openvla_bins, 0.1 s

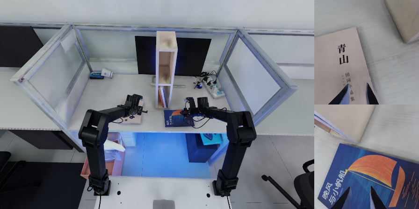R 181 58 990, -58 8 81, 81 -3 59, 25. L -136 35 988, 16 0 99, 97 21 -15, 24. Camera 863, 2 -64 -77

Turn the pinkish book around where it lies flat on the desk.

123 122 136 121 125 124 40 133 122 137 122 128 131 39
